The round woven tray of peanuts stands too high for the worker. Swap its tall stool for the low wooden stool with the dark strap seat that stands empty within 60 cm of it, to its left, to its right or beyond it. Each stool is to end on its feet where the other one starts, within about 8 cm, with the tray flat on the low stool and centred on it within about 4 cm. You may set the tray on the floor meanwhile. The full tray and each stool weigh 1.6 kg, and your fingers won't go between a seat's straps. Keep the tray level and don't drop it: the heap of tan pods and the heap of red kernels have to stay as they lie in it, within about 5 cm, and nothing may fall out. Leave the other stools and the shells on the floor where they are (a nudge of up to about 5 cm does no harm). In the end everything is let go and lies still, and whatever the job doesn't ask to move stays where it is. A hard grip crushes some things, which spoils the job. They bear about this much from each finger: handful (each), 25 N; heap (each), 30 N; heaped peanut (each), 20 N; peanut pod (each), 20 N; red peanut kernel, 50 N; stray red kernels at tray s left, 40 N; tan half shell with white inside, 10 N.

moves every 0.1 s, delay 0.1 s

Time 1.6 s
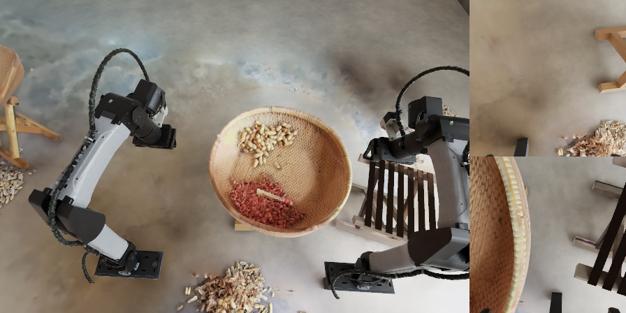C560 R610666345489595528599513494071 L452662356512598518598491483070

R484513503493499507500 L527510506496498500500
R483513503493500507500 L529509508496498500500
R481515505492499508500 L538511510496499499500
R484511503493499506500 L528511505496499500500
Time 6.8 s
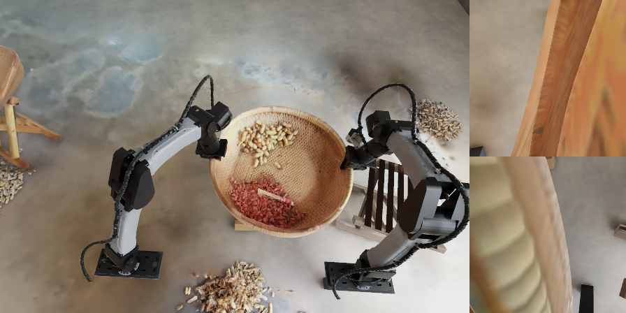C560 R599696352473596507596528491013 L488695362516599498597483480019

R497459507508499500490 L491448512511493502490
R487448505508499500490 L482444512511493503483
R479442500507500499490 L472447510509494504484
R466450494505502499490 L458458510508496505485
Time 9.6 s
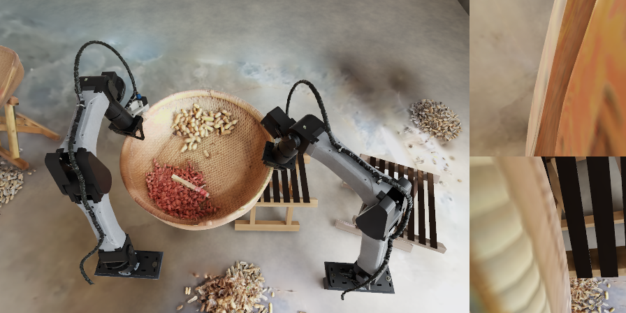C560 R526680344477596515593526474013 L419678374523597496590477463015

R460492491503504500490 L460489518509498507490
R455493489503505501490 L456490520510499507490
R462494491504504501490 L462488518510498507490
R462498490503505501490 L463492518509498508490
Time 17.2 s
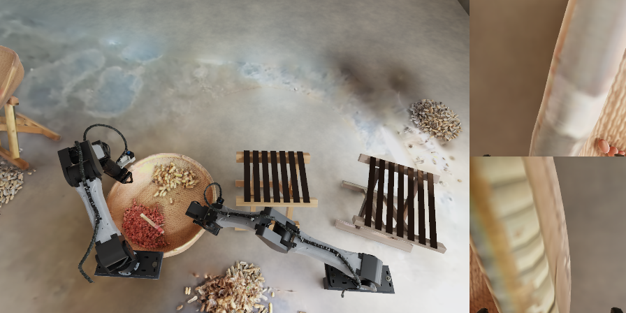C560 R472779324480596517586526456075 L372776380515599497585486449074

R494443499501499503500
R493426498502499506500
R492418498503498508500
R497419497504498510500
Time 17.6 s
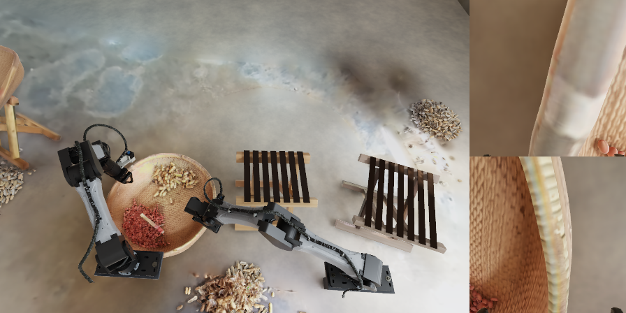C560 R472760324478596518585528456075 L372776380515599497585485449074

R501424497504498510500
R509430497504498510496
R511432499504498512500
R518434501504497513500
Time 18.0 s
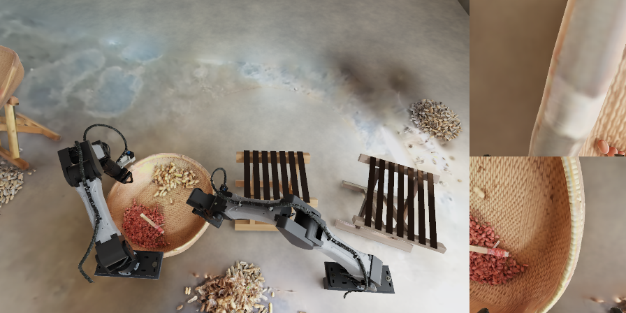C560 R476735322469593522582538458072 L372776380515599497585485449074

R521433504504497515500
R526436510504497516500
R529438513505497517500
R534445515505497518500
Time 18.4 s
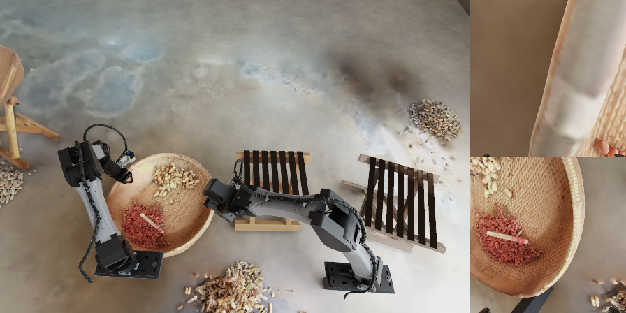C560 R488715325458587526576549458072 L372776380515599497585485449074

R538450516505496518500
R534460516506496517500
R527467516506495515500
R522472514506495514500
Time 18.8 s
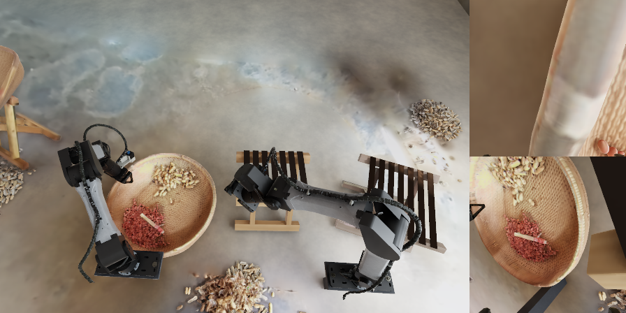C560 R504701331447579531567562459072 L372776380515599497585485449074

R511481509505494511500
R514483509505494511500
R518482511506495512500
R526481513506495513500
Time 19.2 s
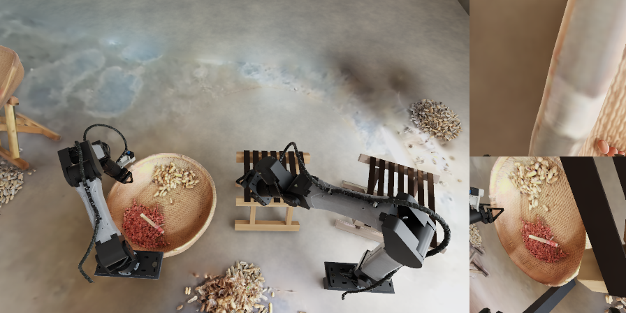C560 R513697334440573532562568462072 L372776380515599497585485449074

R517481512506496511500
R515481512508495512500
R517484513508494512500
R526487513508494513500
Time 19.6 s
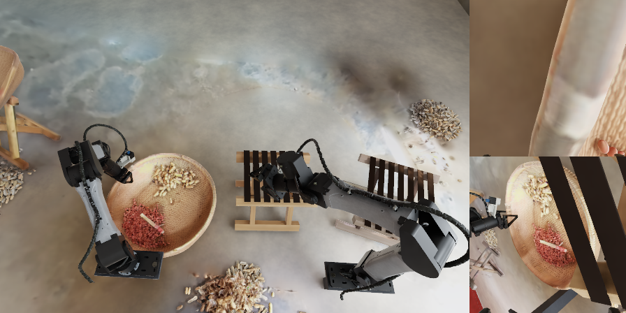C560 R523693338435566536556575463072 L372776380515599497585485449074

R518486513508495511500
R516485512509494512500
R517485512510493513500
R526487513511493513500
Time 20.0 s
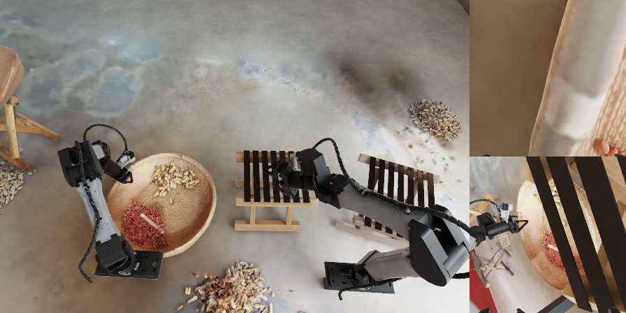C560 R534692343430559540548581466072 L372776380515599497585485449074

R519487512510494511500
R516486510511493512500
R518487510511492513500
R527490512511493513500
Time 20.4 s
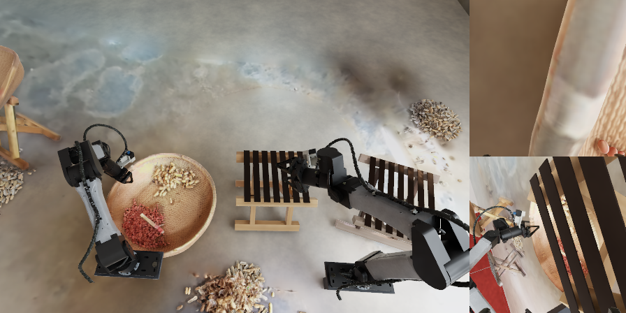C560 R545692348426551544540586469072 L372776380515599497585485449074

R520489511511493511500
R517489509512492511500
R518493508512491512500
R527499510511492512500
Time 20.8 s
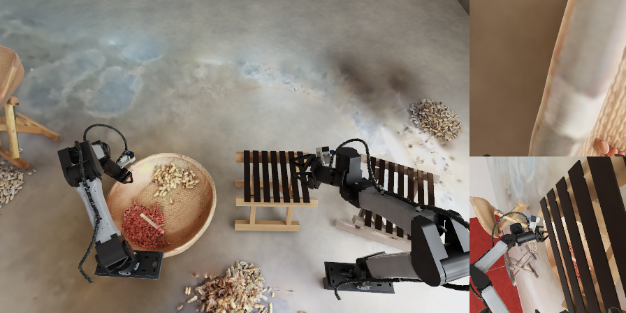C560 R556690352422540548531592475072 L372776380515599497585485449074

R520501509509493510500
R518502507510492510500
R519503507511492511500
R527507509512493512500
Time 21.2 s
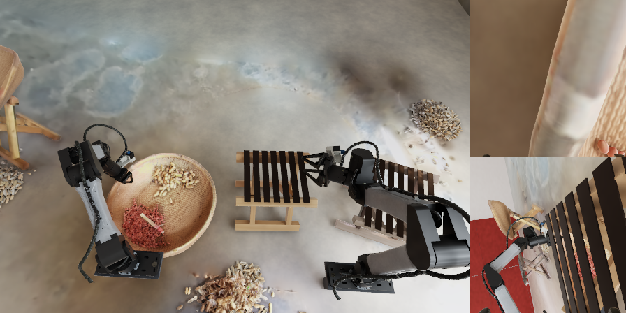C560 R566692356419530551522595478072 L372776380515599497585485449074

R520505507510494509500
R515507506511492509500
R515509507512492509500
R516515507510493509500
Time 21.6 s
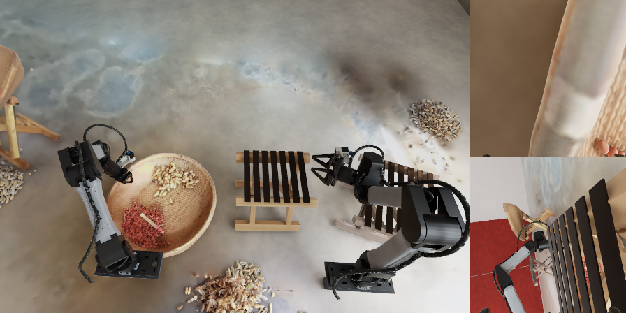C560 R575698360417521552514598484072 L372776380515599497585485449074

R514517507509495508500
R506511506510494507500
R502509505510494505500
R500505504509494504500
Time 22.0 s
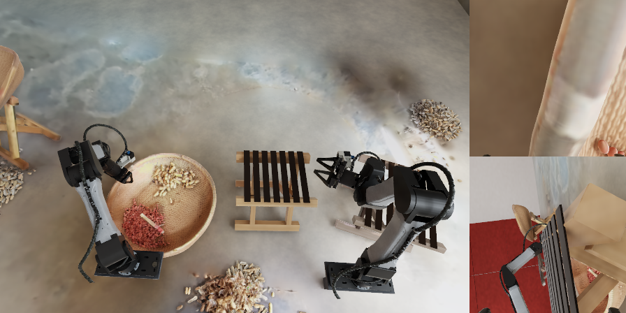C560 R581706362416515553507598484072 L372776380515599497585486449074

R499503503509495503500
R499504503508495503500
R498507502506495502500
R498508501505496502500
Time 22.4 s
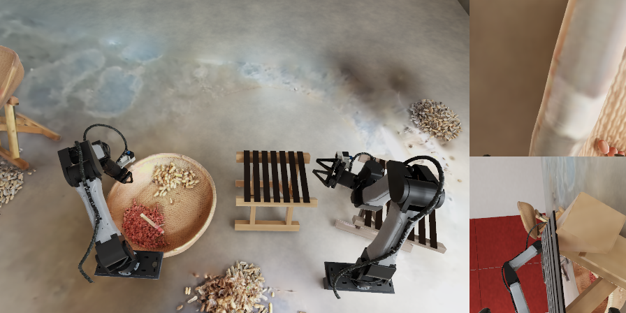C560 R581708363415510552505599489072 L372776380515599497585486449074

R498507500505496502500
R498508499504496502500
R497509499503496502500
R497507499503496501500
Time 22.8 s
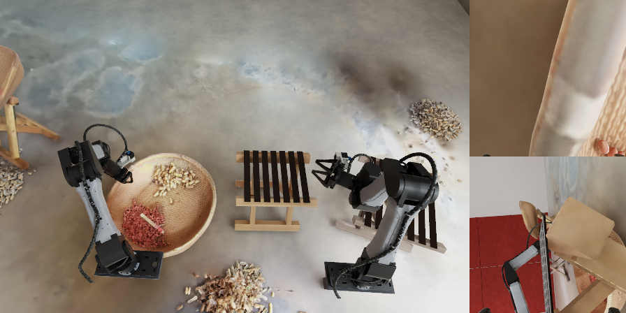C560 R581710363415509552504599490072 L372776380515599497585486449074

R497505498503496501500
R497504498503496501500
R497504498503496501500
R497505497502496500500
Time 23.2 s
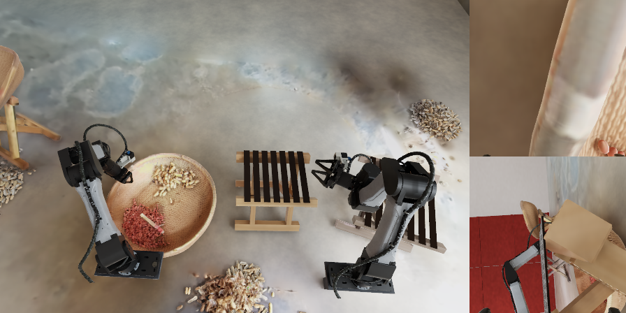C560 R581710364415508552503600491072 L372776380515599497585486449074

R497504497502496500500
R497504497501497500500
R498503498
R499501499
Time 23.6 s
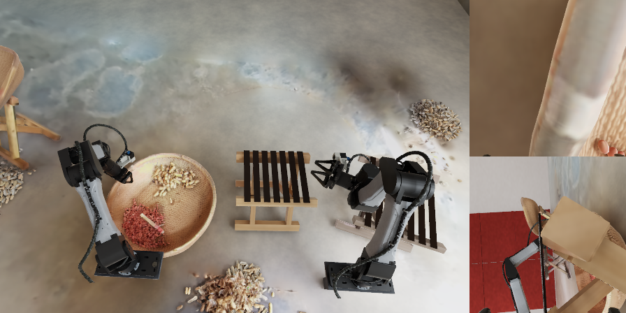C560 R581712363414507550503600491072 L372776380515599497585486449074

hold
hold
hold
hold
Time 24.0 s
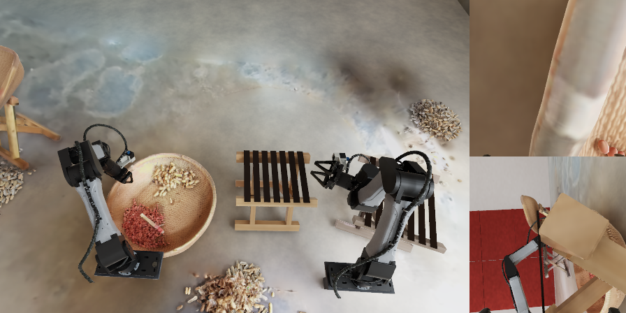C560 R581712363413507550503600492072 L372776380515599497585486449074

R486500495500496500500
R471500490500492500500
R470500489500491500500
R463500486500489500500
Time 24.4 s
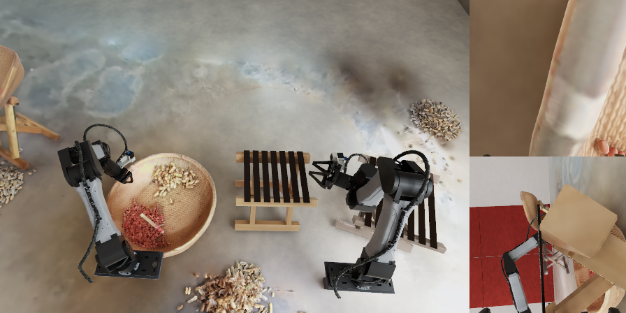C560 R575711361411507544504600493072 L372776380515599497585486449074

R463501485500489500500
R468501486499490500500
R474501488499492500500
R485501493499496500500
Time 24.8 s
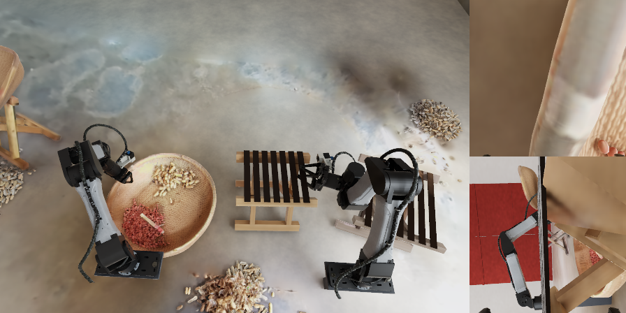C560 R564711357406506534505600494072 L372776380515599497585486449074

R491501496
R494501497499499500460
R496501498499499500460
R497501499499500500460
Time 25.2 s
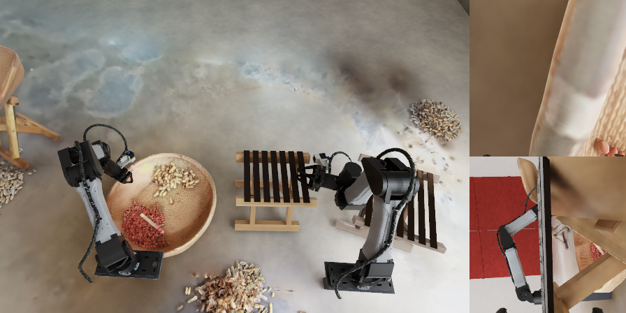C560 R563711356406506533505600495032 L372776380515599497585486449074

R497501499499500500468
R497501499499500500478
R498501499498500501495
R498501499497500501495
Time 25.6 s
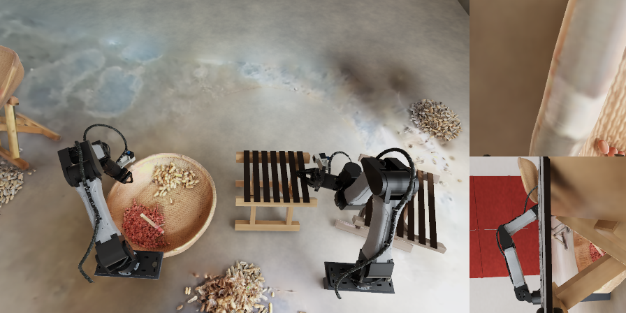C560 R563711356406506533505600496006 L372776380515599497585486449074

R498501499497500501495
R499493499
R499485499498500501496
R499473499499500502496
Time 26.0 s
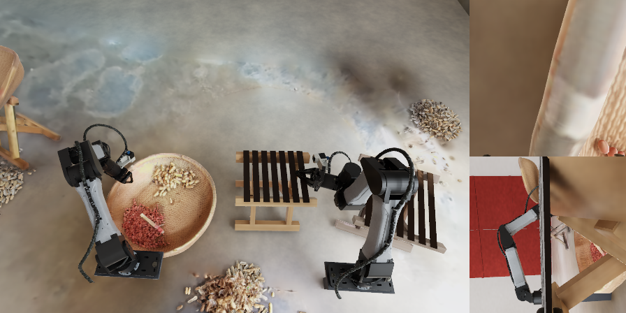C560 R562711356406506533505600496006 L372776380515599497585486449074

R500461498499500503496
R502454499499500504496
R504449500499499505496
R503449500501498505496
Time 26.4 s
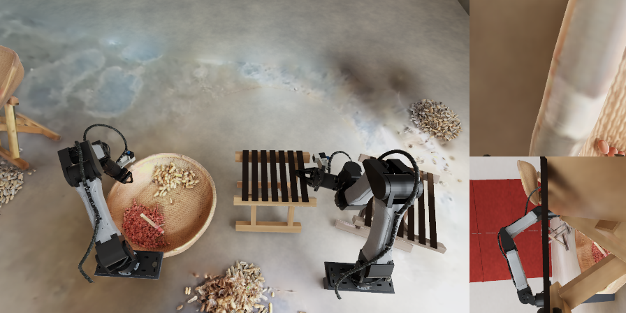C560 R561707356407508535505600492005 L372776380515599497585486449074

R503449500504497506496
R502454499505496505497
R502456498507495505497
R501457497508494505497
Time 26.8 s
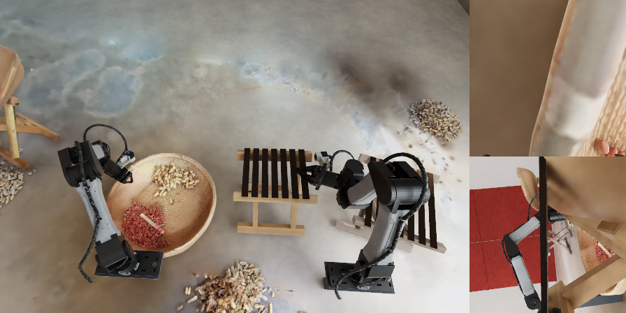C560 R562705357408509537505599487005 L372776380515599497585486449074

R501457496509494505497
R500458496509494506497
R500458496509494506497
R499459496510493505497
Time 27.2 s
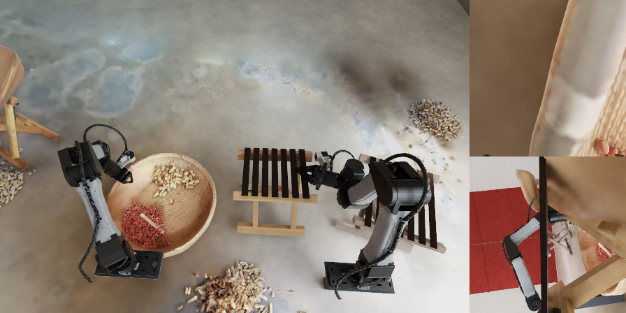C560 R562705357408510538504599486005 L372776380515599497585486449074

R498460495511493505497
R497461496514492504497
R497466496515493502497
R498475498515495501497
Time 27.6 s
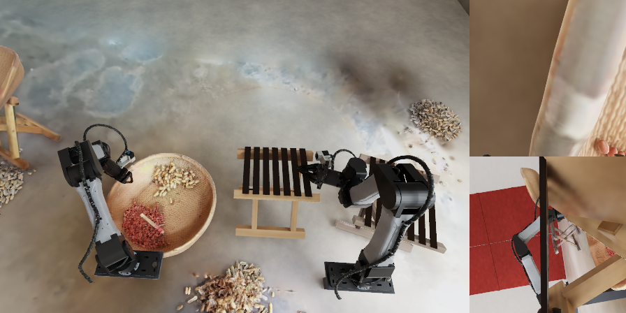C560 R562699356406506534501599484005 L372776380515599497585486449074

R499483501512497500497
R501491505509500500497
R502496508506503499497
R502498510505505499497
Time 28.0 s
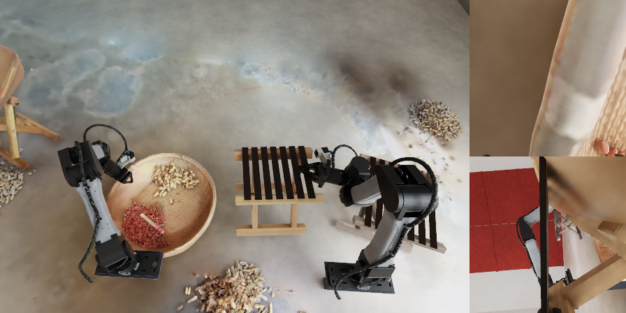C560 R561694353404502527500600491005 L372776380515599497585486449074

R502500510503505499497
R502502509502505499497
R502503508501505499497
R502503506501504499497
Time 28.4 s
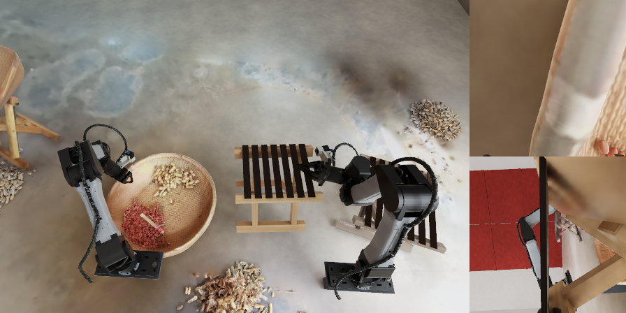C560 R561694355405502530500600494005 L372776380515599497585486449074

R501503504
R501503502
R500503500
R500503499
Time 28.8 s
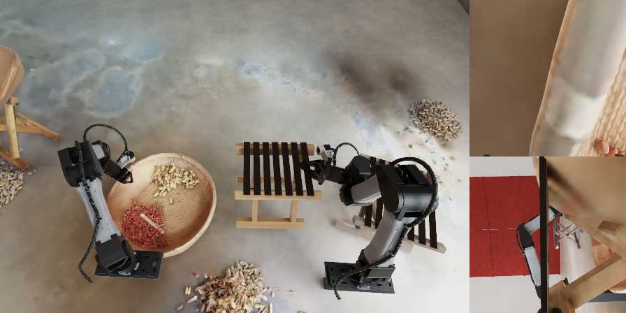C560 R562694356406502533501600496005 L372776380515599497585486449074

R499503498
R499503498
R499503498
R499502498
R499502498
R499502498
R499502499
R504502505499500501497
R508501512500501501497
R516499525502504502497
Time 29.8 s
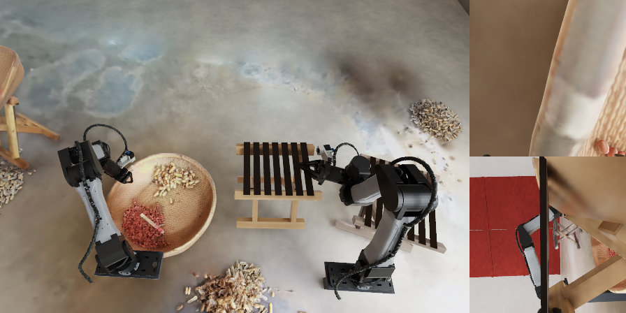C560 R562695357405502532500600494005 L372776380515599497585486449074

R522495535504506503497
R519492530505506502497
R520488532507508502497
R520484532508508502497
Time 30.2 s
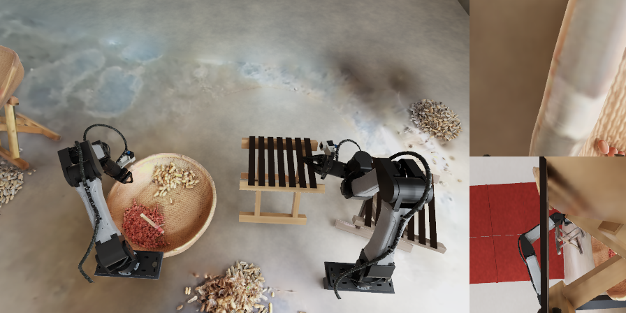C560 R569697366407501537499600494005 L372776380515599497585486449074

R522485537508508503497
R523485539508509503497
R526482540509510502497
R527478541511511502497
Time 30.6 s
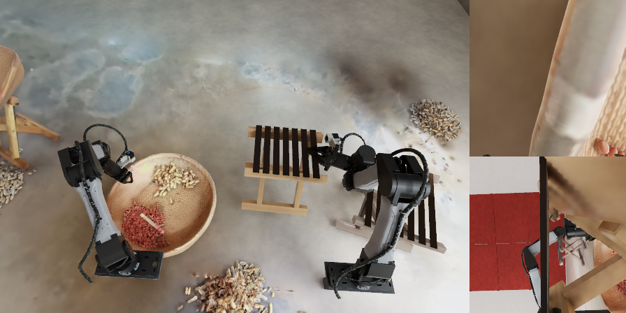C560 R575697377409499541496600494005 L372776380515599497585486449074

R527474543512512501497
R528473545511513501497
R528474546510514501497
R530475548508514502497
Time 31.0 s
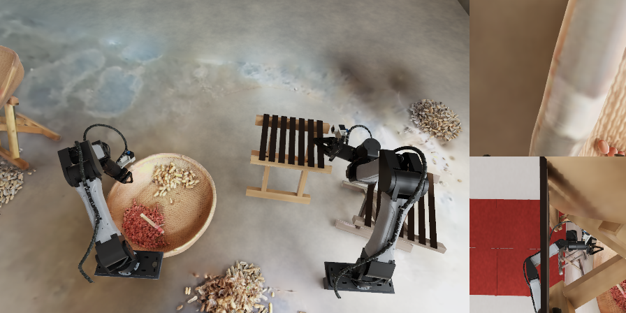C560 R581693387410496544496600502005 L372776380515599497585486449074

R532477550506515502497
R532479551504515502496
R533479553503516502496
R534477554503517502496
